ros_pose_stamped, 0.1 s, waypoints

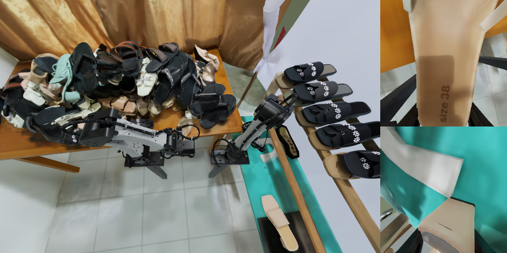R 155 -416 48, 27 -40 -87, -42 77 -48, 53. L 52 56 143, 30 -5 -95, -20 -98 -1, 54. Camera -198 -2 917, 45 -2 -89, -2 -100 1
right_pose: {position: {x: 0.1554, y: -0.4160, z: 0.0479}, orientation: {x: -0.246, y: 0.936, z: -0.237, w: 0.082}}
right_gripper: {position: 0.0527}
left_pose: {position: {x: 0.0517, y: 0.0559, z: 0.1430}, orientation: {x: 0.983, y: -0.100, z: 0.155, w: 0.010}}
left_gripper: {position: 0.0540}

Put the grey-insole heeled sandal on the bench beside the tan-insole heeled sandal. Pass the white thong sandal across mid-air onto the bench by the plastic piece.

right_pose: {position: {x: 0.1431, y: -0.4195, z: 0.0700}, orientation: {x: -0.235, y: 0.933, z: -0.257, w: 0.087}}
right_gripper: {position: 0.0118}
left_pose: {position: {x: 0.0202, y: 0.0531, z: 0.1660}, orientation: {x: 0.983, y: -0.096, z: 0.155, w: 0.023}}
left_gripper: {position: 0.0136}
